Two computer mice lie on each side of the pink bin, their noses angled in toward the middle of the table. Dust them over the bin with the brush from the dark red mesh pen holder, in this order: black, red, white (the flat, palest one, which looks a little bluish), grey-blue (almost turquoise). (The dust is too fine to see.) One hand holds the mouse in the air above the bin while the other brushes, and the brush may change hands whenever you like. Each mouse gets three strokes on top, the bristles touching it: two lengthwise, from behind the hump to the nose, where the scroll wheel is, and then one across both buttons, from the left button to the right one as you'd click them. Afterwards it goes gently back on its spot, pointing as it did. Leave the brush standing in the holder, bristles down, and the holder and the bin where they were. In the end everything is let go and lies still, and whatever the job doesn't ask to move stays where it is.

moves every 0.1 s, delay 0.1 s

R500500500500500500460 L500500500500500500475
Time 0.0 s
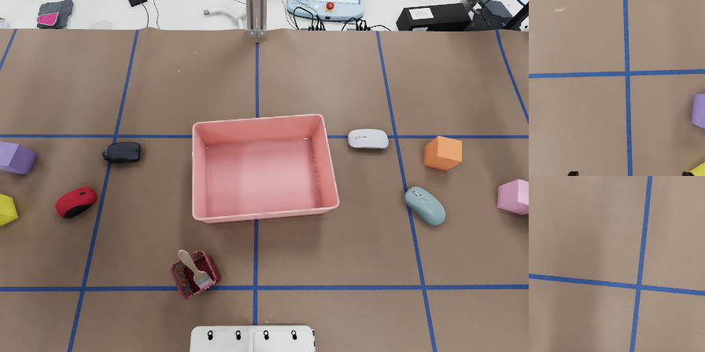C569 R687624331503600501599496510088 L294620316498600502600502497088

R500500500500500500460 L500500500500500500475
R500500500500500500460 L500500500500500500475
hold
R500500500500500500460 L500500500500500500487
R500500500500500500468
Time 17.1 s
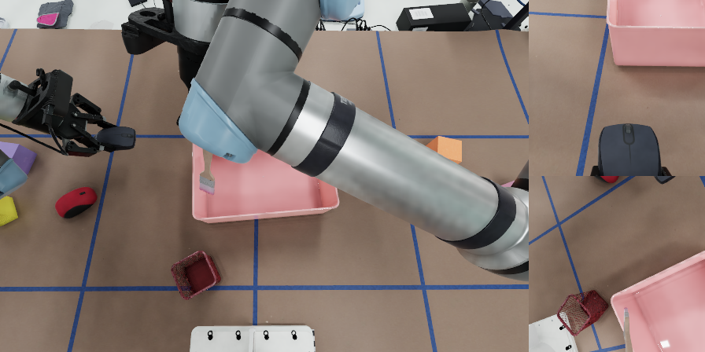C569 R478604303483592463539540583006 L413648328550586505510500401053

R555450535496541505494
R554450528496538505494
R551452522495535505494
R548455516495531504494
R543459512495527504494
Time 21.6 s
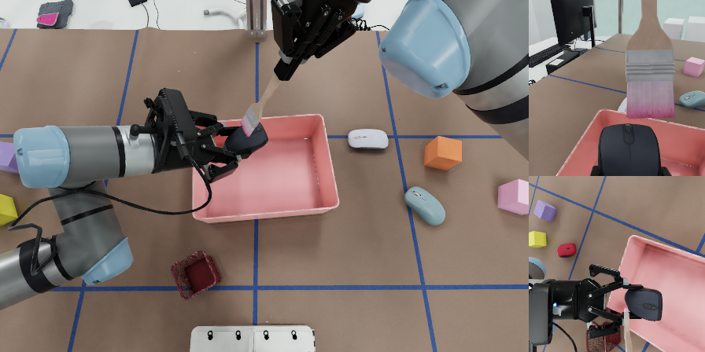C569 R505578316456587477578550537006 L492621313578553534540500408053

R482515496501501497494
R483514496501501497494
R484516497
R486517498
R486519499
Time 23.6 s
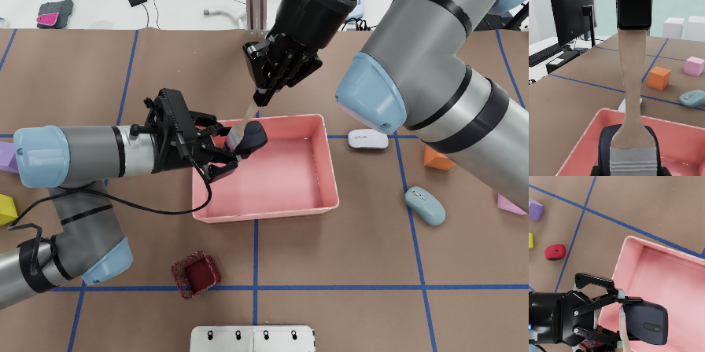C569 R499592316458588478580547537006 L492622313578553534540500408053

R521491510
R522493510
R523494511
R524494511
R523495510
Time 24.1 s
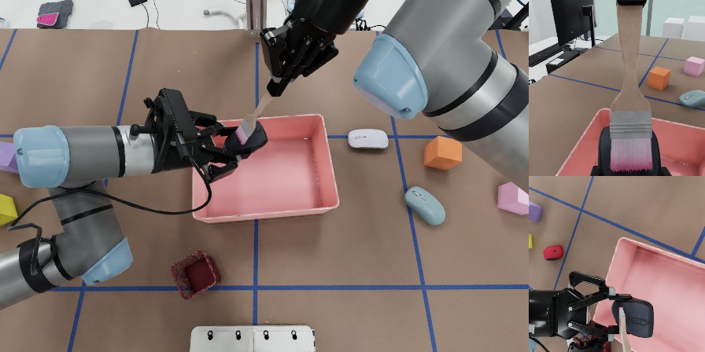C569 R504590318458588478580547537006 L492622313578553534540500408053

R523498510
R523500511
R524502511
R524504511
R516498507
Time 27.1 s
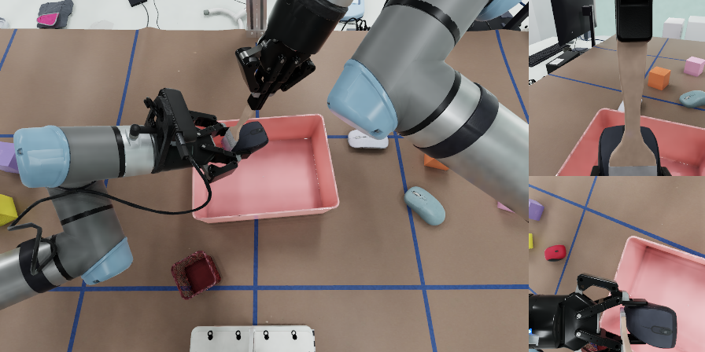C569 R496594315458588479580547537006 L492622313578553534540500408053

R515491507
R518489509
R520489509
R522490510
R521492510
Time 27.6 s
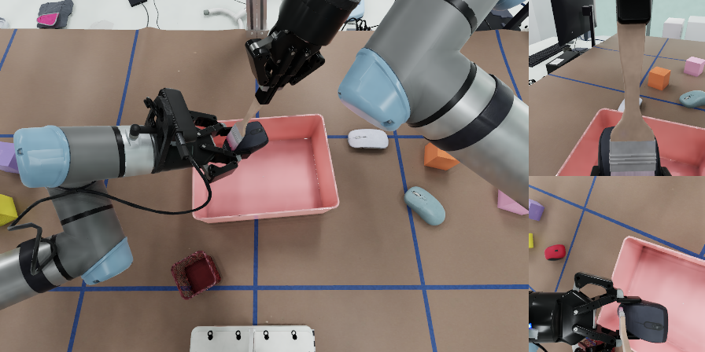C569 R499592316458588478580548537006 L492622313578553534540500408053

R522493510
R523495511
R524495511
R523496510
R524499511
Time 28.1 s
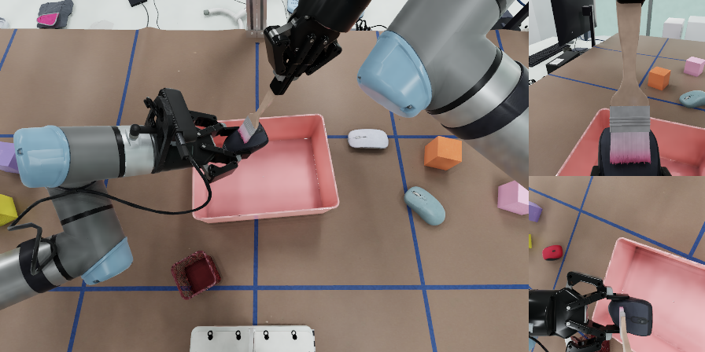C569 R505589319458588478580547537007 L492622313578553534540500408053

R524501511
R524503511
R524504510
R520504508
R512497505
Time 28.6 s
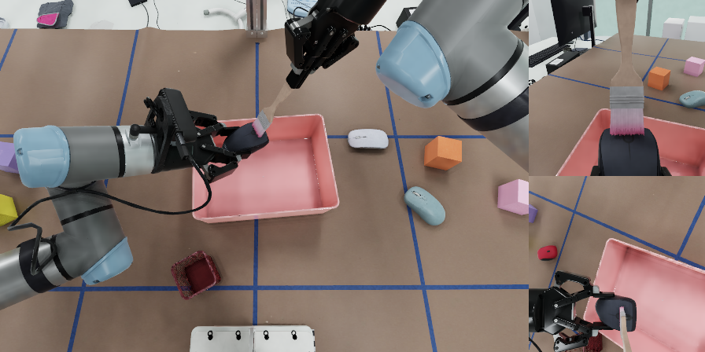C569 R512590322458588478580547537006 L492622313578553534540500408053

R504491502
R498485499
R494481498
R492478497
R491477496
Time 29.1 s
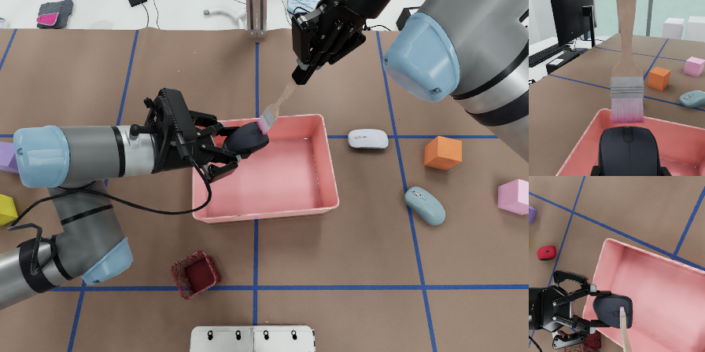C569 R513588322458588478580547537006 L492622313578553534540500408053

R490476496
R490477496
R493482497
R495487498
R498492499
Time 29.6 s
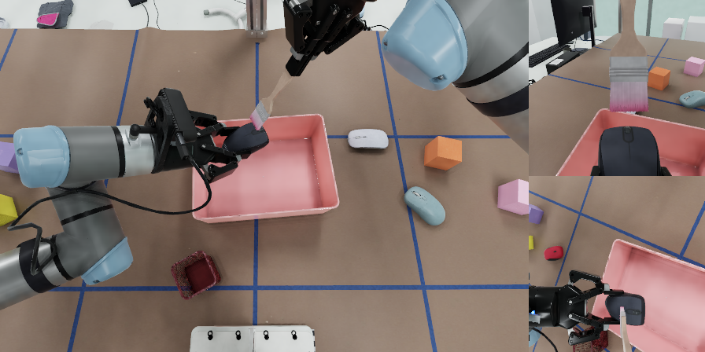C569 R510582321458588478580547537006 L492622313578553534540500408053

R499495500
R500496500
R500497501
R501498501
hold
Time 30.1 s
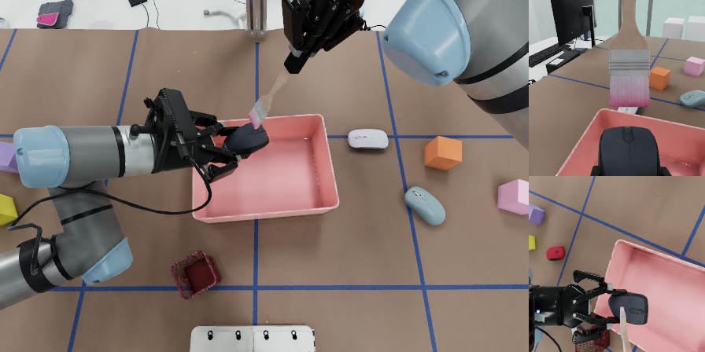C569 R509580321458588478580547537006 L492622313578553534540500408053

hold
hold
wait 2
R498504500499506501494 L500500500498493498490
R497507501499513501494 L499500501497486495490
R494510501499519501494 L499500501495480493490
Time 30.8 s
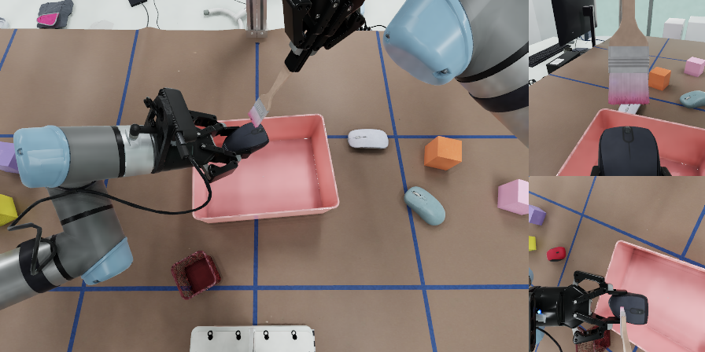C569 R510580321457588479580547536006 L492621313577553535541500409053

R493513500498523501494 L499501500494476492490
R491515499498525501494 L499501500494474491490
R490516498498526502494 L499501500494473491490
R488517496498526502494 L498500500494472490490
R487517494498526502494 L498500500494472490490
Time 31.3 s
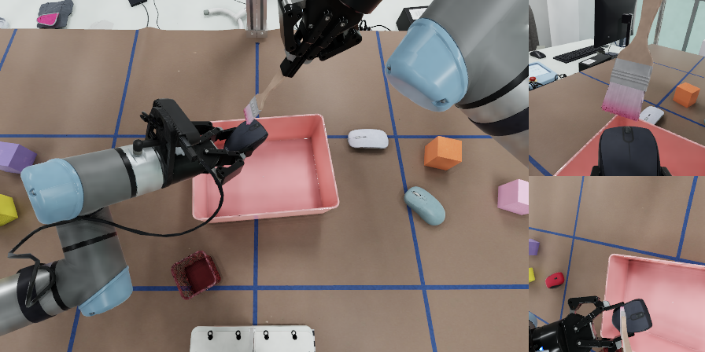C569 R508583321453587488586549516006 L492621313571549550561491422053

R486517492498526502494 L498500500494472490490
R486518491498526502494 L498500500494472490490
R486518490498526502494 L498500500494472490490
R486518489498526502494 L499500500494473490490
R488514490498520502494 L500499500495478492490
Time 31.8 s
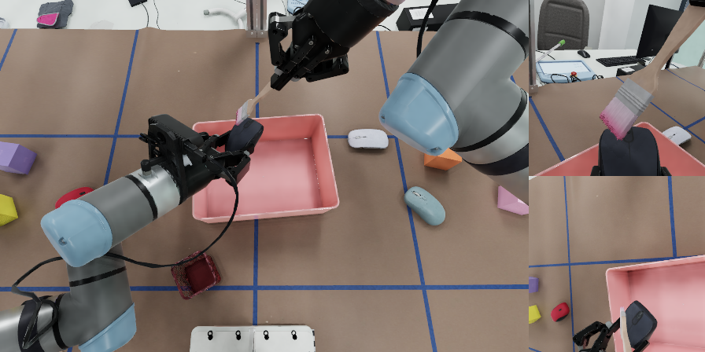C569 R504588319450586500586550492006 L491622314559546566580479444053

R491515489498518501494 L500499499495481493490
R494516488499517501494 L500499499496482494490
R495518487499517501494 L500499499496483494490
R497515489499513501494 L501500499497486495490
R502507491499509501494 L501500499498491497490
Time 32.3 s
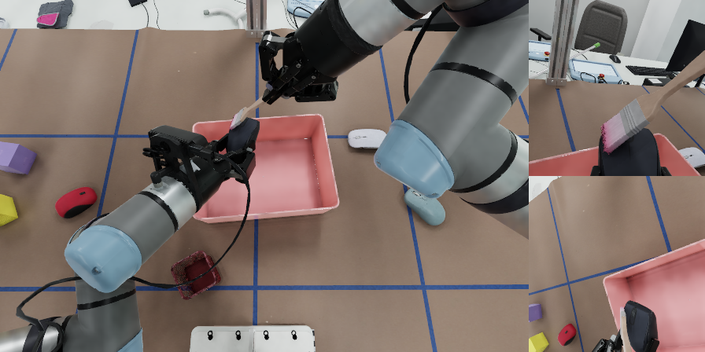C569 R501592316449586509582551474006 L491622314547546575588470463053

R507499492499505500494 L501499499499494498490
R512494493 L501498500500497499490
R511493494
R514493495
R515494495
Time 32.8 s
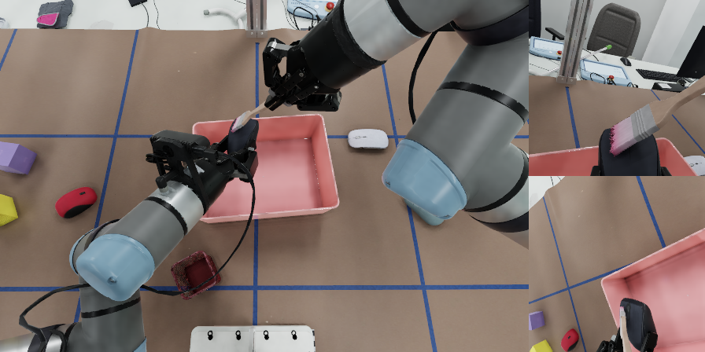C569 R503592314449585511580552469007 L491622314543546577590468469053

R514496496
R515498495
R515500495
R515501495
R513501496
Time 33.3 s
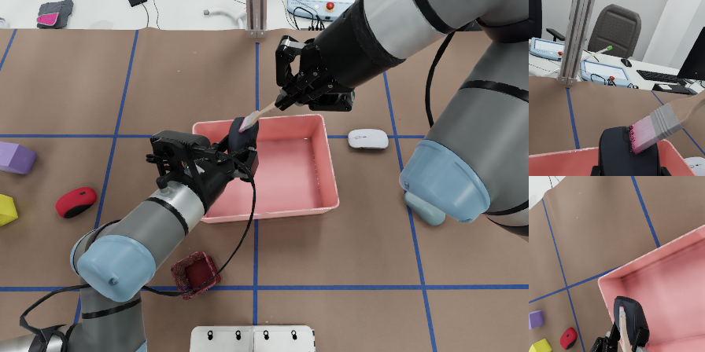C569 R507590313449585511580552469007 L491622314543546578590468469053

R512502496
R511502497
R511503497
R510503497
R510503497
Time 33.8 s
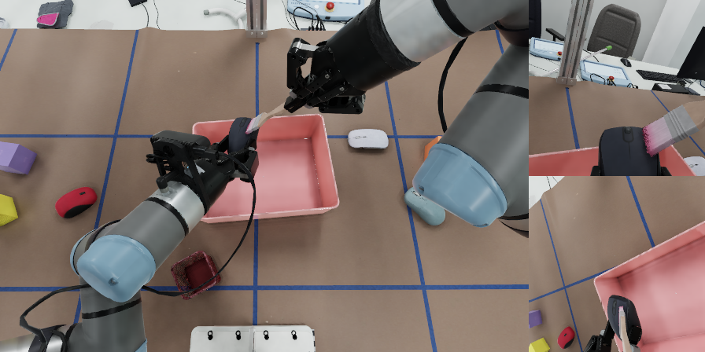C569 R510590311449585511580552469006 L491622314543546578590468469053

R508503497
R507501498
R505500498
R504499499
R504498499
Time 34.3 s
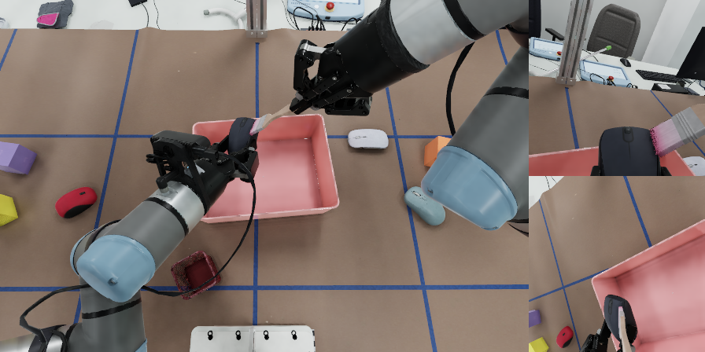C569 R512590311449585511580552469007 L491621314543546578589468469053

R503498499
R502497499
R502497499
R502497500
R502496500
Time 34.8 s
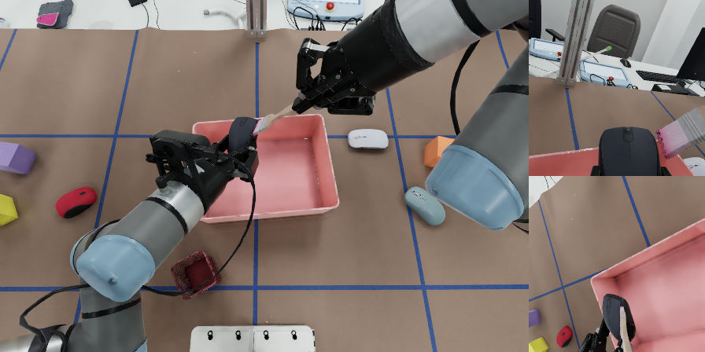C569 R513589311450586511580551469006 L491621314543546578590468469053

R502496500
R502496500
R501496499
R501496499
R501496499
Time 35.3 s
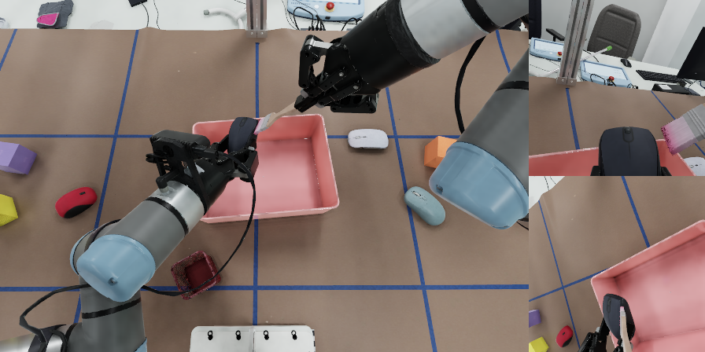C569 R513588311450586511580551469006 L491621314543546578590468469053

R501497500
R501497500
hold
hold
hold
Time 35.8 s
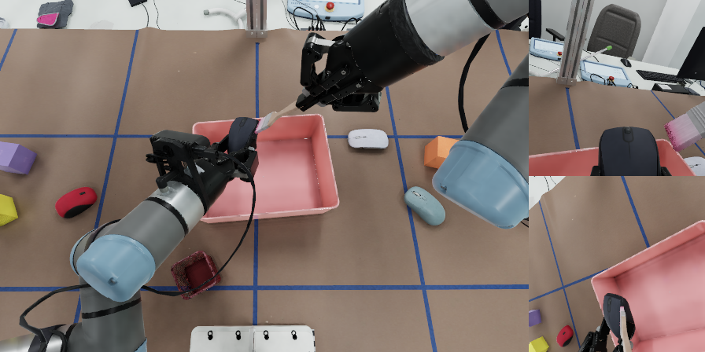C569 R514587310450586511580551469006 L491621314543546578590468469053

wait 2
L499501501500501500490
L496505504499503503490
L492510510499506506490
L485516516499510511490
L478522522498515515490
L470527527498519519490
L461530531497523522490
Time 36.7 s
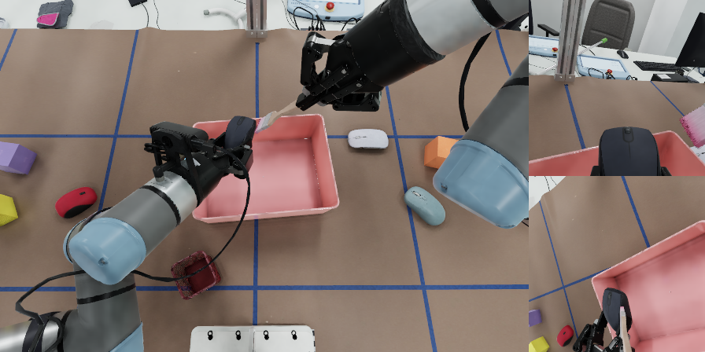C569 R514587310450586511580551469006 L488625317545550574589475462053

L452532532497527524490
L442531532496530525490
L433529530496533525490
L425525527495535524490
L418520522495537523490
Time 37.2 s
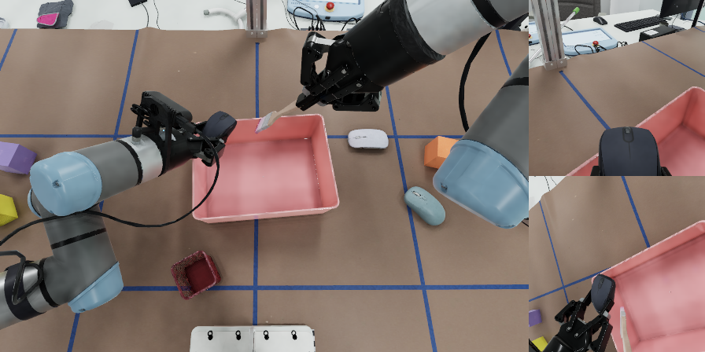C569 R514587310450586511580551469006 L473634326550564558579494439053

L413514517495538521490
L409508511495538518490
L408501505495537515490
L409495499494536511490
L413490494494534508490
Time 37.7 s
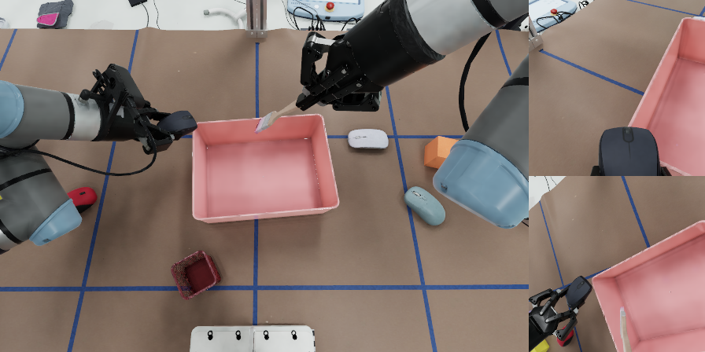C569 R514587310450586511580551469006 L448639331552578534550505413053

L419486490495531505490
L427484488495528503490
L437483488496524501490
L449484489497519501490
L463487491498514500490
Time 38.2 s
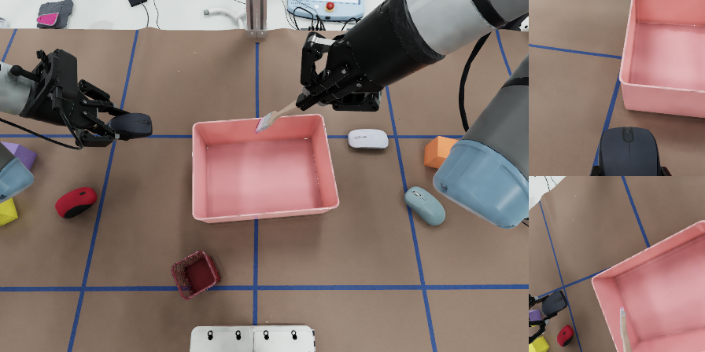C569 R514587310450586511580551469006 L425635329555582513520502402053

L476491494499509500490
L486495497499505500490
L492498499
L496499500
L498500500
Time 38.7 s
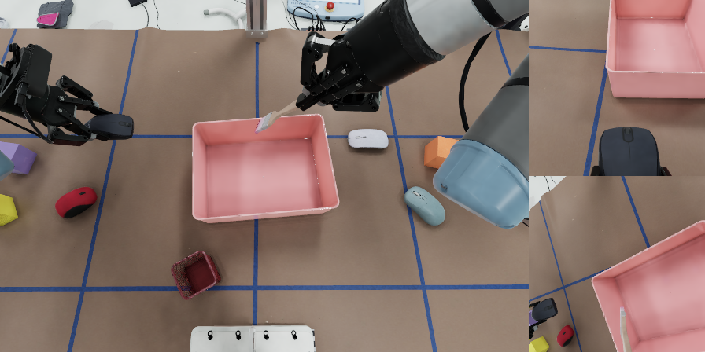C569 R514587310450586511580551469006 L418632327556583506510500401053

hold
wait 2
L497506501
L496511501
L494516501
L494519501
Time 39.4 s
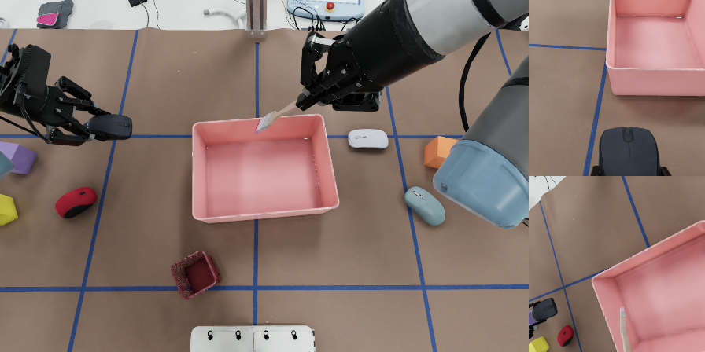C569 R514587310450586511580551469006 L416633327556583506510500401053

L494522500
L495522500
L495523501
L495523501
L495523501
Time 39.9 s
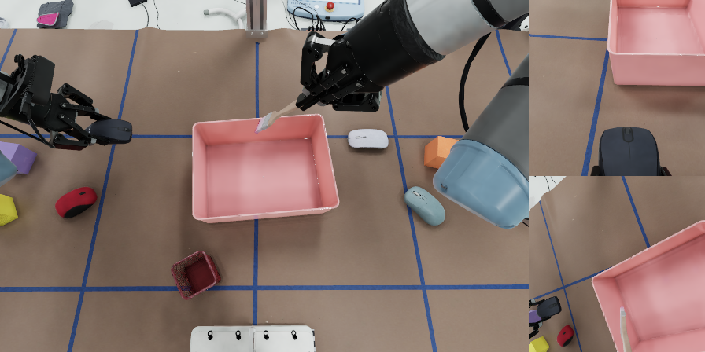C569 R514587310450586511580551469006 L414640328556583506511500401053

L495523501
L495523500
L495523500
L495523500
L495524500
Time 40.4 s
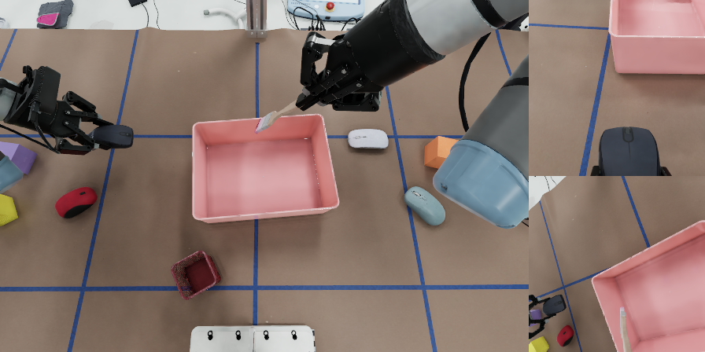C569 R514587310450586511580551469006 L411646328556583506511500401053

L495524501
L496524501
L496524501
L496523500
L496523500
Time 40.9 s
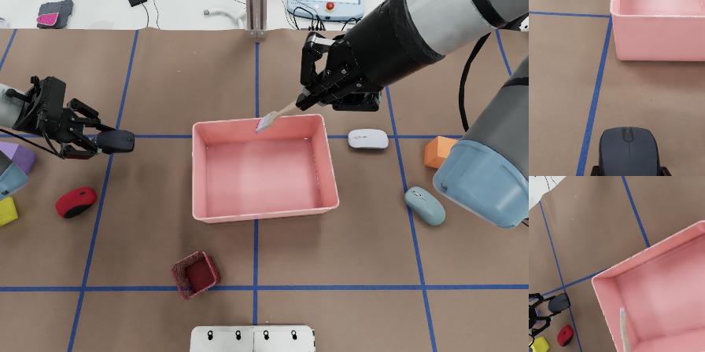C569 R514587310450586511580551469006 L409653329556583506511500401053

L496523500
L497524500
L497524500
L498524500
L498524500
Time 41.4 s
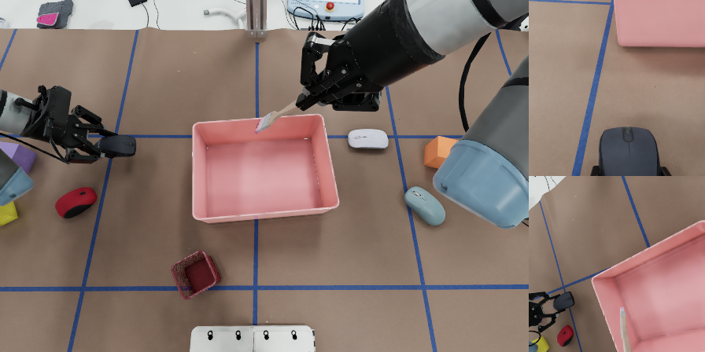C569 R514587310450586511580551469006 L407660329556583506511500401053

L499524500
L500524500
L501518500
L502513499
L502507499
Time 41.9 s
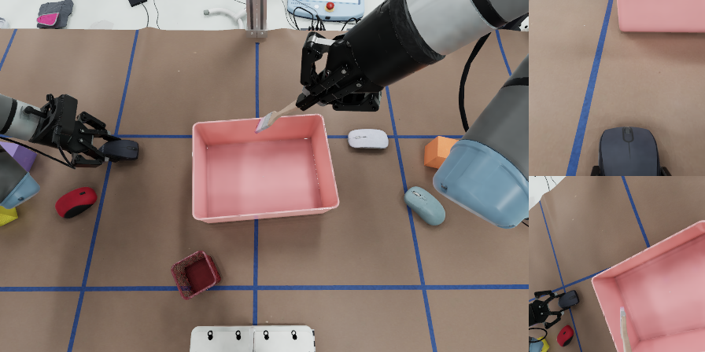C569 R514587310450586511580551469006 L406667329556583506511500401053

L503503499
L503501499
L503500499
L503500499500500500521
L502499499500500500521
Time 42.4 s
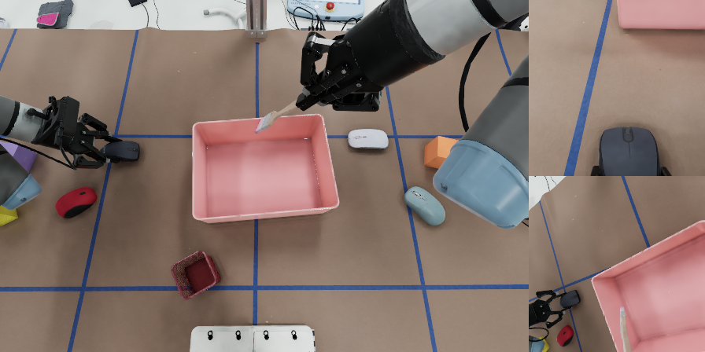C569 R514587310450586511580551469006 L406668329556583506510500401053

L502494500500500500521
L501488500500500500521
L500484500500500500520
L498481500
L497478501
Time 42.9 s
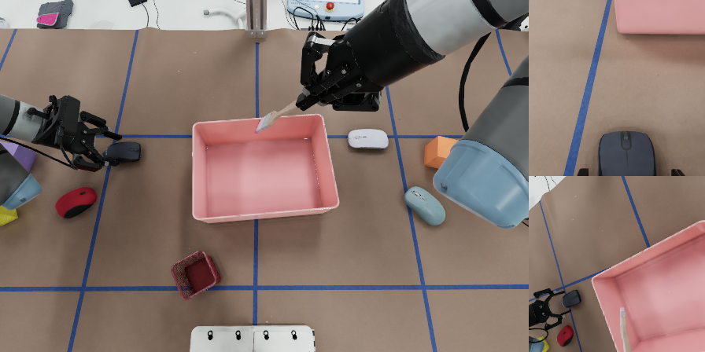C569 R514587310450586511580551469006 L407666329556583506510500401074

L497477501
L497477501
L497477501
L497477501
L496477501
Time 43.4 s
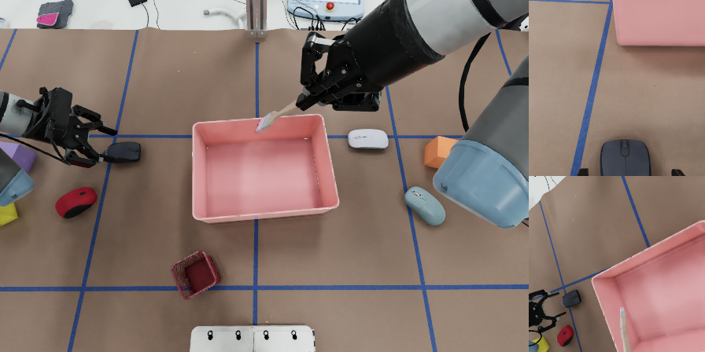C569 R514587310450586511580551469006 L407660329556583506510500401074

L496482501
L496487501
L497492501
L497496501
L497498501
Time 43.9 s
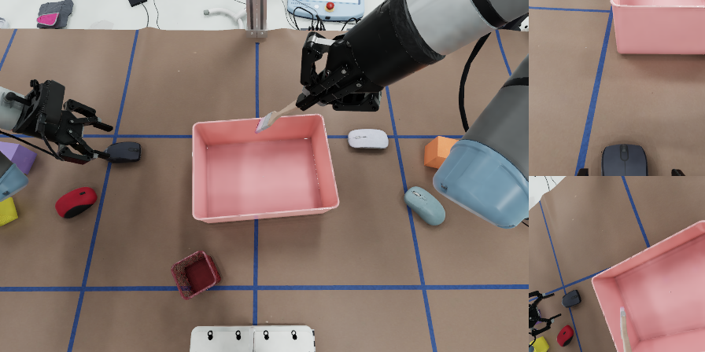C569 R514587310450586511580551469006 L407655329556583506510500401074

L498500501
hold
hold
hold
hold
hold
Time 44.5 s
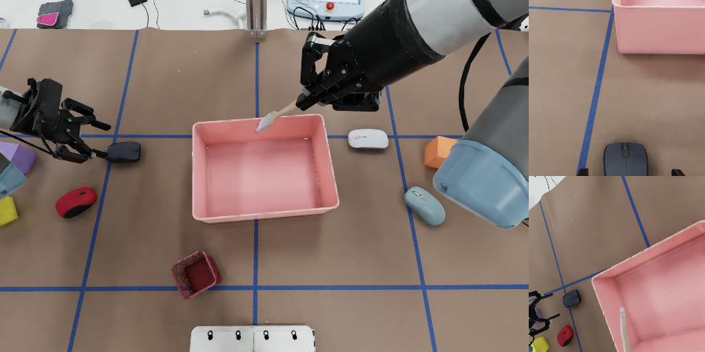C569 R514587310450586511580551469006 L406655329556583506510500401074

hold
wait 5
L499501497500499501500
L494504491498495503500
L487509482496491506500
L478514471493485511500
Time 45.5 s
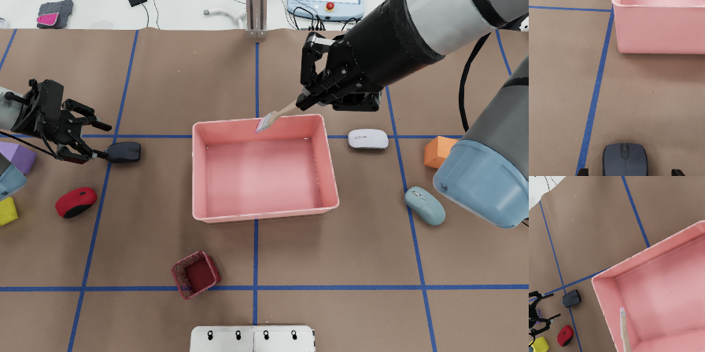C569 R514587310450586511580551469006 L406655329555583506512500401074

L469516459490480515500
L460516447489477519500
L451513437488474523500
L444508429488473525500
L439501426489474526500
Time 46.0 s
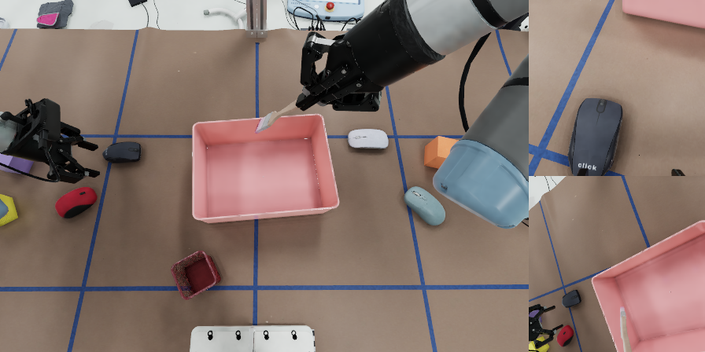C569 R514587310450586511580551469006 L397660316540591507532494405074

L438494426491476526500
L441488431492479525500
L448485440494482522500
L459486454496487517500
L472489470498491511500
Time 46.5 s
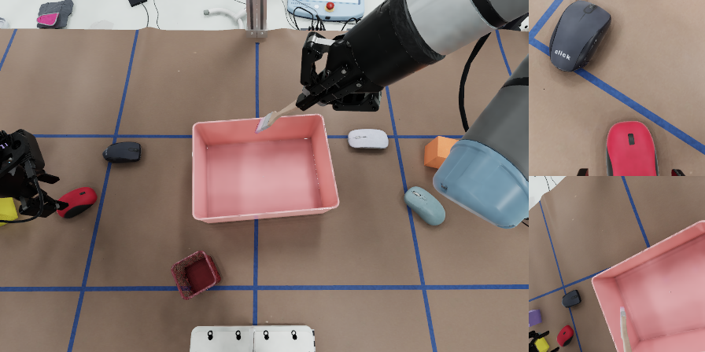C569 R514587310450586511580551469006 L380659296514599505555497416074

L483493482499495507500
L491496491499497503500
L495498495
L497499498
L498499498
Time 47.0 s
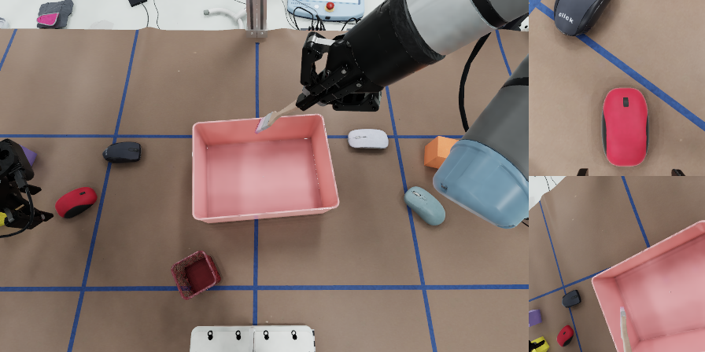C569 R514587310450586511580551469006 L375656290506600504560500420074

L498500499
hold
hold
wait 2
L503505503504500496500
L506510505507500492500
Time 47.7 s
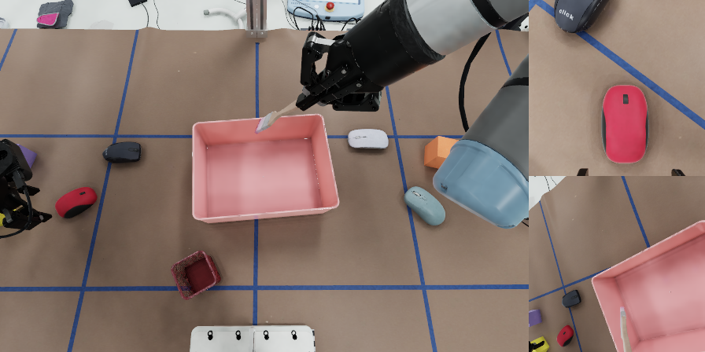C569 R514587310450586511580551469006 L375656289506600504560499420074

L509514507509500489500
L511518507511500486500
L512519507512500485500
L512520507512500484500
L512520507513500483500
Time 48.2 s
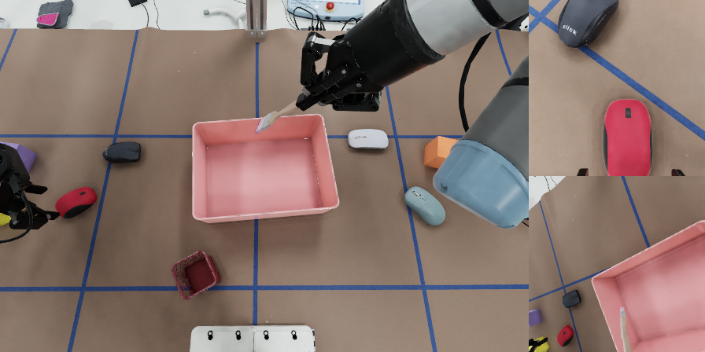C569 R514587310450586511580551469006 L377660292517598513560500420074

L512520507513500483500
L512520507513500483500
L512519507513500483500
L513519507510500486500
L513519507507500490500
